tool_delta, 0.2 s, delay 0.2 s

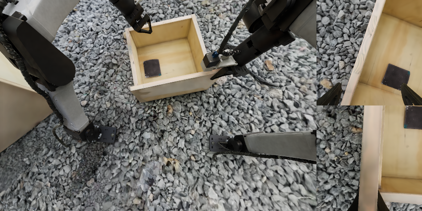R 178 404 191, -44 88 -16, -26 5 96, 17. L -76 396 415, 43 89 16, 51 -9 -86, 89. Camera 557, -5 98 20, 100 5 0

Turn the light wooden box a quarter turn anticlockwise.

R497505499505504480483 L524474518490522532499
